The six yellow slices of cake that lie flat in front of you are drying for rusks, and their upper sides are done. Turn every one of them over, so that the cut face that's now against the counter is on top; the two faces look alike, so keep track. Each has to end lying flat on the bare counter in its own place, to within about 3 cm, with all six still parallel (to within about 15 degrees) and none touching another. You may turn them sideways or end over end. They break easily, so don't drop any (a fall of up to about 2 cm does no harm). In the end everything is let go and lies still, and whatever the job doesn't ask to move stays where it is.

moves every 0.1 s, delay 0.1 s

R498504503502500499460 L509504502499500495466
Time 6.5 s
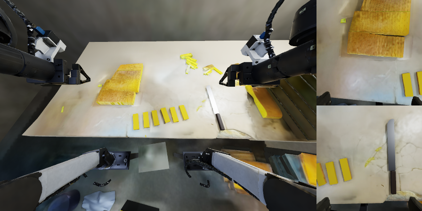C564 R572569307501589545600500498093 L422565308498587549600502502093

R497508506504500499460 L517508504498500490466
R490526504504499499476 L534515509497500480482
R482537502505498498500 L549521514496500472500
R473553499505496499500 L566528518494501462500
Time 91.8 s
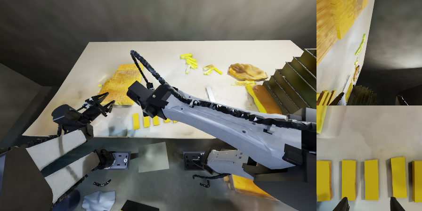C564 R493612300491590542598500519051 L435605314551511585483404523059

done
